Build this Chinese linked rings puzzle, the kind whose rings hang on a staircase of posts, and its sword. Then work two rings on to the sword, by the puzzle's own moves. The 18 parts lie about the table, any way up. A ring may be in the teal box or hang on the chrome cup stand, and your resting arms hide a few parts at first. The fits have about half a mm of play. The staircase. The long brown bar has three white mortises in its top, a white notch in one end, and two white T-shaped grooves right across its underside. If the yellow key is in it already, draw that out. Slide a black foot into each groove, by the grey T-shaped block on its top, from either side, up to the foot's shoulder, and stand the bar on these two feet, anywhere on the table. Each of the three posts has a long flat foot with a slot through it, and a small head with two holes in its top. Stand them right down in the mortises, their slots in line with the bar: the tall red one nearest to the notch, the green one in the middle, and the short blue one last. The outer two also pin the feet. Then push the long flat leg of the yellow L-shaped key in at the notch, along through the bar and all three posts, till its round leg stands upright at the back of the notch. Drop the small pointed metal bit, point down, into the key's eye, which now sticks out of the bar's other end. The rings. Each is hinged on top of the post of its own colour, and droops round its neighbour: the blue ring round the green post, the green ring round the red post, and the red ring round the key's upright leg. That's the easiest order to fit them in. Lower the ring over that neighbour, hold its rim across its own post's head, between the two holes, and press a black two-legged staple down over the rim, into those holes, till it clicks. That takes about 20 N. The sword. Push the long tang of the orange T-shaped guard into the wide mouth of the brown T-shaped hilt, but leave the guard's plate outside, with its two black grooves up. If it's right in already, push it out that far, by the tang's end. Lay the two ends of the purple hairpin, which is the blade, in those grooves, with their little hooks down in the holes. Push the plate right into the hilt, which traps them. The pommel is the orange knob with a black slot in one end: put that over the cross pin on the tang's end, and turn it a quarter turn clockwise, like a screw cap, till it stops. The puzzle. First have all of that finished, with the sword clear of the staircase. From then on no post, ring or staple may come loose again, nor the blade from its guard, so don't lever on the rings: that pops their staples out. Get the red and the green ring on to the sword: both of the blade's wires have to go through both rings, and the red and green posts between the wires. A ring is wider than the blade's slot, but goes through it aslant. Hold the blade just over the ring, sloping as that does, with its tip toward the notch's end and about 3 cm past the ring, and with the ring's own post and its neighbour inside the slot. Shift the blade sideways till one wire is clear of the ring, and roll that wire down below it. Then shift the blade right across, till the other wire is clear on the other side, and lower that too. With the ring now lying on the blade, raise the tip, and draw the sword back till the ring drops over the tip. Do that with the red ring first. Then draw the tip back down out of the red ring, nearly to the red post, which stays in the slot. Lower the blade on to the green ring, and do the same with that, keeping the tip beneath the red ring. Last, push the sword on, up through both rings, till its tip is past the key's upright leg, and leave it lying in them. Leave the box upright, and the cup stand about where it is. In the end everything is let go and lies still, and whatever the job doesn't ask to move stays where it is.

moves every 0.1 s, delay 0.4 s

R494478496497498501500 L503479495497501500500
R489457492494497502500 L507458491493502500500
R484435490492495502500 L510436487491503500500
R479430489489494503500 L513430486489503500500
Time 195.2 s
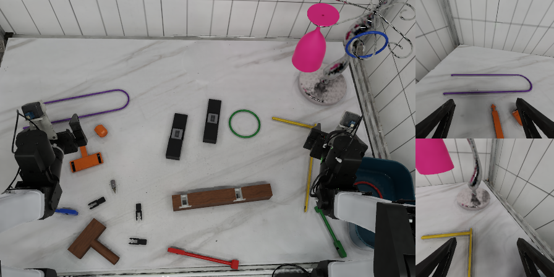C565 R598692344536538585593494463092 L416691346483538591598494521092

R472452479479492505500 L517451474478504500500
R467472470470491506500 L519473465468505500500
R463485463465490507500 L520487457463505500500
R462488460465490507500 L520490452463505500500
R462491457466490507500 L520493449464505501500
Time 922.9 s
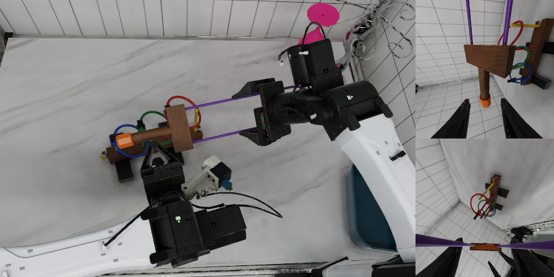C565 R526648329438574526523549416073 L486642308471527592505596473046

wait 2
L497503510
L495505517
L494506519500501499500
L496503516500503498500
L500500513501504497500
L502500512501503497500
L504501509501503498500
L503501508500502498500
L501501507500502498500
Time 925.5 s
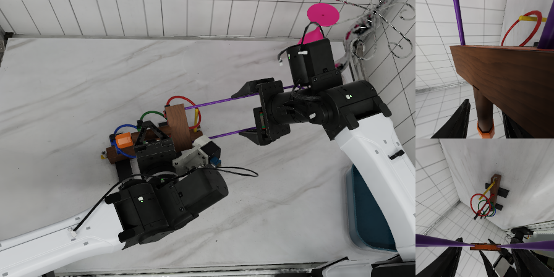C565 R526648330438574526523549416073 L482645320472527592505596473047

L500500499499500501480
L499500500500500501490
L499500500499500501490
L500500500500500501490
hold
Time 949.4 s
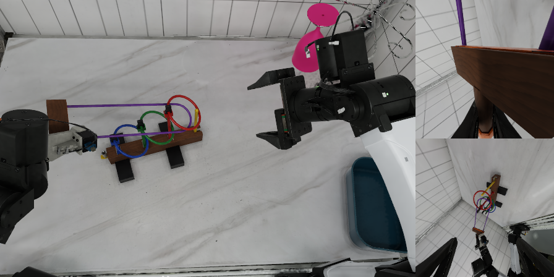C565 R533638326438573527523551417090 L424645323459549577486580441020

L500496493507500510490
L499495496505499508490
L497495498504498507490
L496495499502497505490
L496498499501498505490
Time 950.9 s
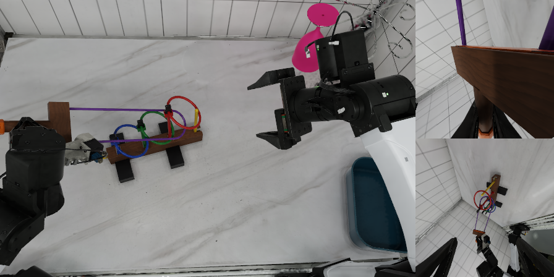C565 R533638326438573527523551417090 L426641320453534582471582450020

L501503498500501499490
L500505495
L500507493500502499490
L501506492
L502506496499502500490
L503507500
L502507501
L503508503497501501490
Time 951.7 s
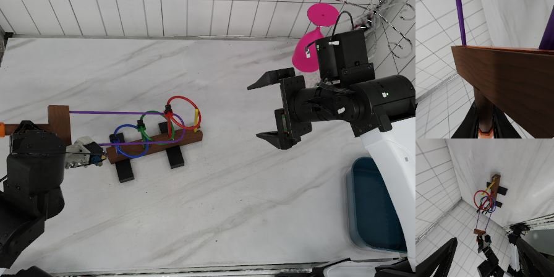C565 R533638326438573527523551417090 L426642319453534582470581450020

L504508504496501501490
L504507504497501501490
L503506503497501501490
L503506503497501501490
L503506503497501501490
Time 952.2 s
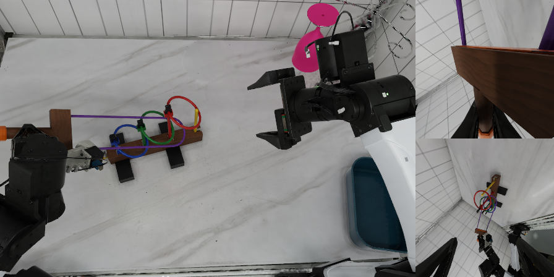C565 R533638326438573527523551417090 L426644318454534582469580449020

L503505502
L502502501
hold
hold
hold
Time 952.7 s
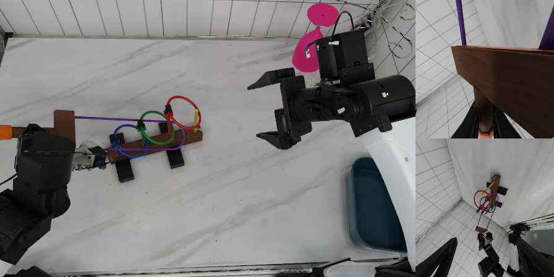C565 R533638326438573527523551417090 L427647320453536580468578446020

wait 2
L501500504
L500498507499499500490
L500496510
L499494511499498500490
L497492511499497500490
L496491511499496501490
L497492508
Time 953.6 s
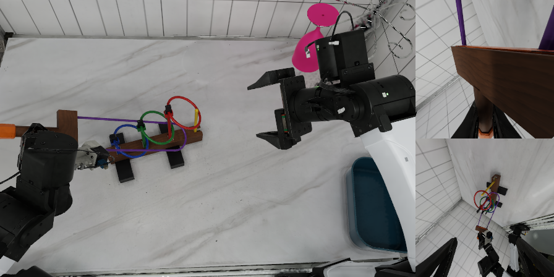C565 R533638326438573527523551417090 L428648321454538580467577445020

L496492506
L495492505500497500490
L495491506501497500490
L496491507500497500490
L496492507500497500490
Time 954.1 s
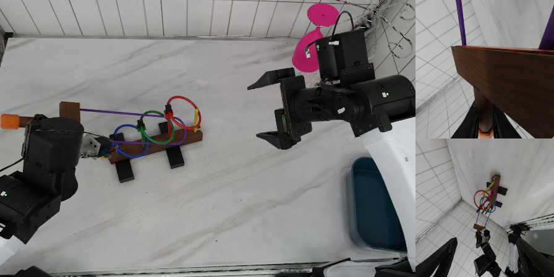C565 R533638326438573527523551417090 L428648325452539578468575442020

L496492507500497500490
L496493504
L496494501
L496494500
L496494500
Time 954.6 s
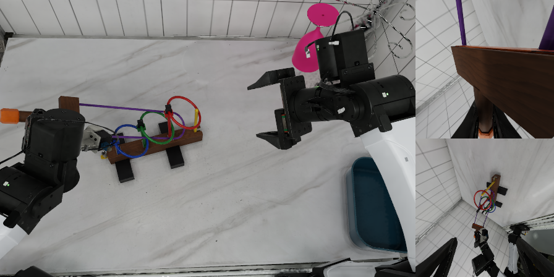C565 R533638326438573527523551417090 L428647328450540577469575441020

L496494500
L496495500
L497498499
hold
hold
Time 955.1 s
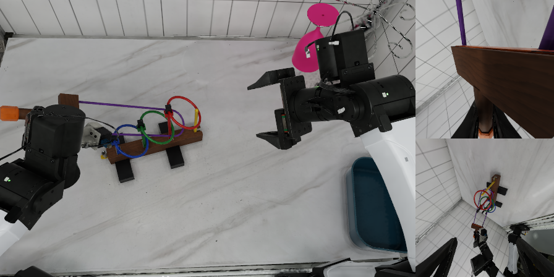C565 R533638326438573527523551417090 L428646329449540576469574441020

hold
hold
hold
L497499500501499500490
L495499501501498500490
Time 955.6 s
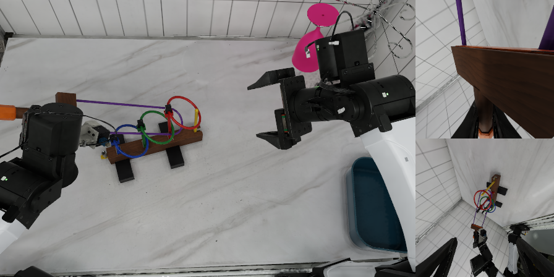C565 R533638326438573527523551417090 L427645329449540576470574440020

L496502502500498501490
L499504503499499501490
L501504503
L501506504498499501490
L501506504498499501490
L501505503
L501505503498499501490
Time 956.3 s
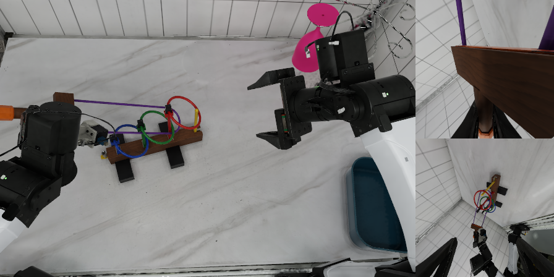C565 R533638326438573527523551417090 L426646329447540575470574439020

L501505503
L501505503
L500503501
hold
hold
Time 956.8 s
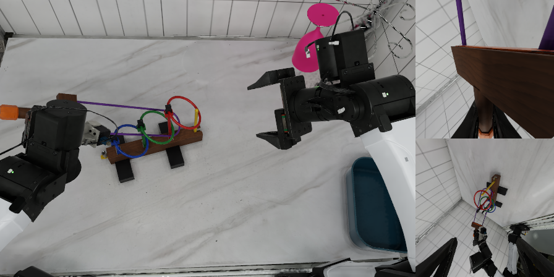C565 R533638326438573527523551417090 L426648330447542574469571437020

hold
L496505496498498498490
L493509491496496495490
L491512487494495492490
L492514485493495490490
L493515485493496489490
L493516484493496488490
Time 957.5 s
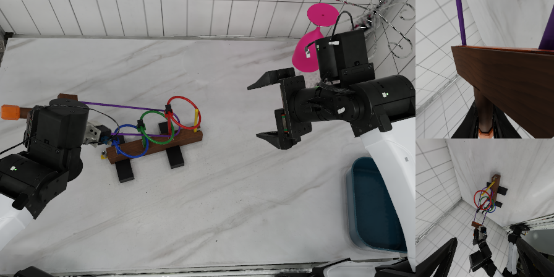C565 R533638326438573527523551417090 L426649330446543572471571436020

L492518485494497487490
L492519486495498485490
L493521488497500484490
L494526489497501484490
L497531491497502485490
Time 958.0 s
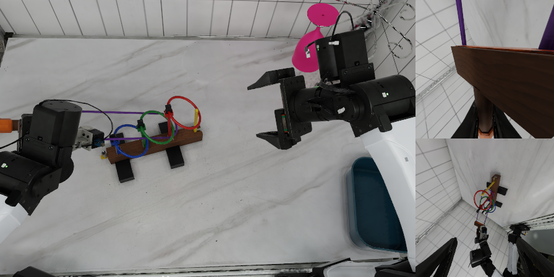C565 R533638326438573527523551417090 L421655326445553564484568429020

L499531494498503484490
L502529498501504484490
L503527499503504484490
L505526501504505484490
L505526502505505484490
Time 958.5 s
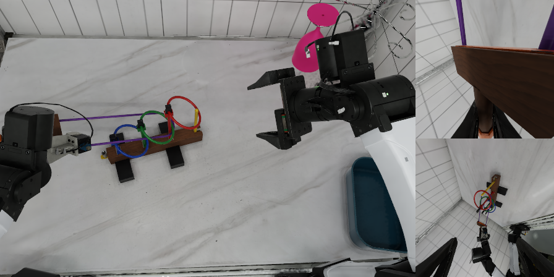C565 R533638326438573527523551417090 L415661322451564560499568427020

L506526503505506484490
L507526503506506484490
L508524504507506484490
L510523505508506484490
L511520507508506485490
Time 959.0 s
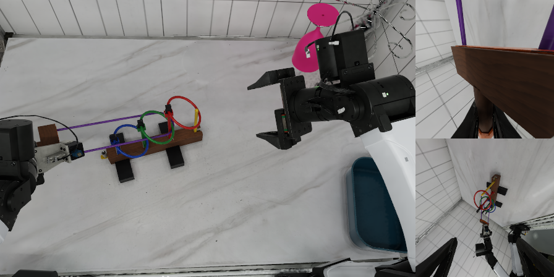C565 R533638326438573527523551417090 L411672319460570560512568428020

L512517508508506486490
L512514508508506487490
L512509507507506490490
L512508505505505491490
L512508505505505491490
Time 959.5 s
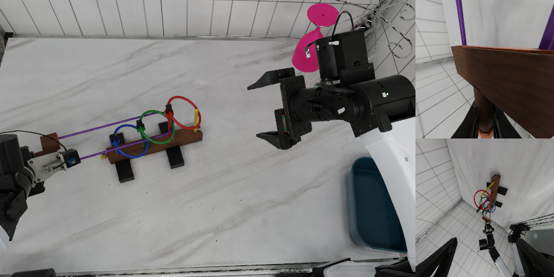C565 R533638326438573527523551417090 L410682318471573562523569431020

L511510503504505491490
L511513502503505490490
L511513502503505490490
L511512503503505491490
L511509502503505493490
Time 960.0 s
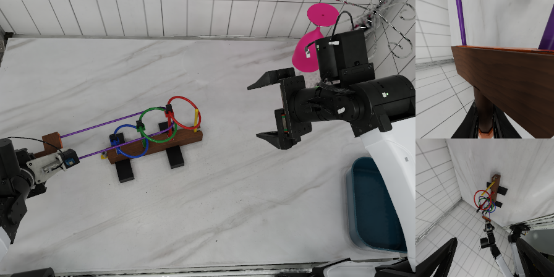C565 R533638326438573527523551417090 L410685319477571566527570435020

L511506502503505494490
L511504502502504495490
L511505501502504495490
L510505501501504495490
L509504500501504496490
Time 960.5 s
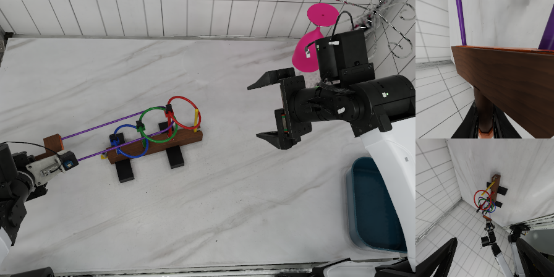C565 R533638326438573527523551417090 L410688319480571568531570436020

L508502501501504497490
L505501500500502498490
L503501500
hold
hold
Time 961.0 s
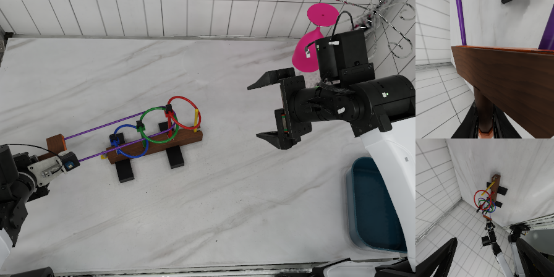C565 R533638326438573527523551417090 L412689320484570569531570436020

hold
L497501499
L496501498500501500490
L495501497
L494501496
L495501496500503502490
L496501496500503502490
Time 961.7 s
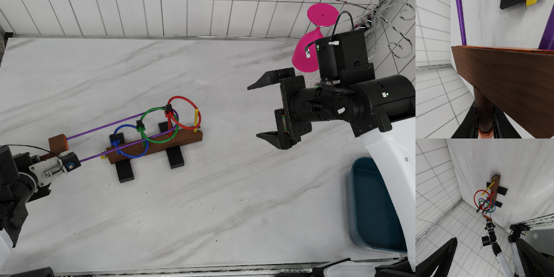C565 R533638326438573527523551417090 L413689320486570570532570436020

L496500496500504502490
L495500496500504502490
L497500497500503502490
L500500497500503502490
L501500498
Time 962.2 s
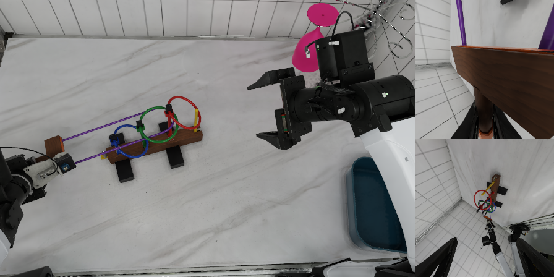C565 R533638326438573527523551417090 L410690319487570570533570436020

L501500498
hold
hold
hold
hold
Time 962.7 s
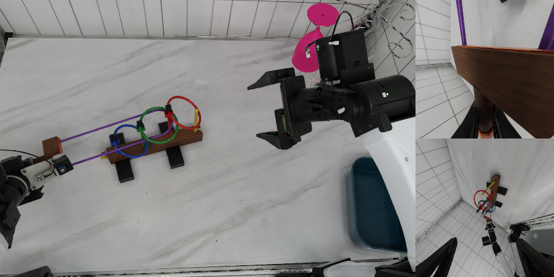C565 R533638326438573527523551417090 L409690318487570570532570436020

L500501498
L500502498
L500502498
L500502499
hold
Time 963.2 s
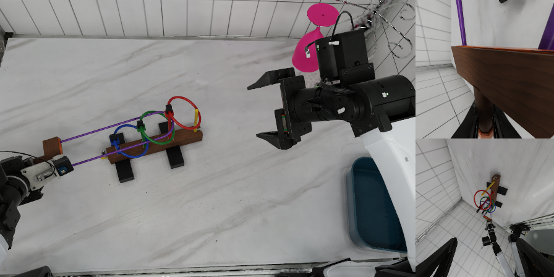C565 R533638326438573527523551417090 L409689318487569571530571436020

hold
L502505501500500497490
L505510503501500495490
L508513505502500493490
L509513508503499492490
L510509510505499492490
L510507511505499492490
L513507511505499492490
L514507511505500492490
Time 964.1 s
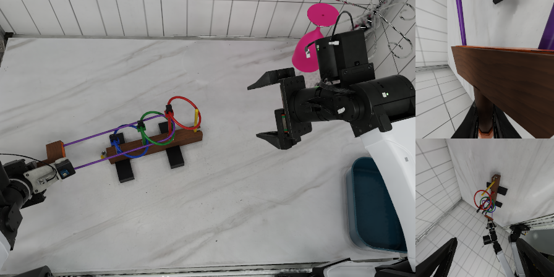C565 R533638326438573527523551417090 L411693317490571570532569435020

L515506510505500493490
L515505509505500493490
L515502509504500495490
L514499509503499496490
L513498508502499497490
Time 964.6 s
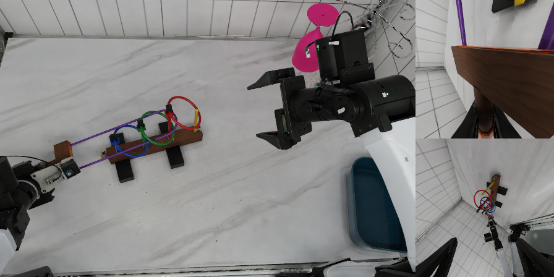C565 R533638326438573527523551417090 L414698319496569572539567437020

L510497507
L507497506
L507496507
L506495507
L503495506
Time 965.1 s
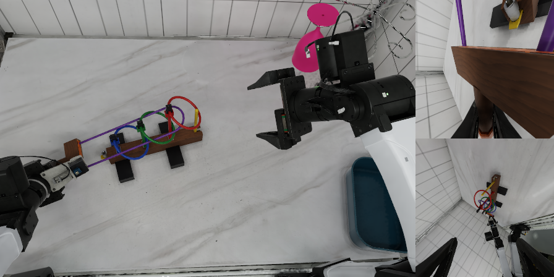C565 R533638326438573527523551417090 L420699321501568574542567438020

L501496506
L500495506
L500495506
L500495506
L499495506
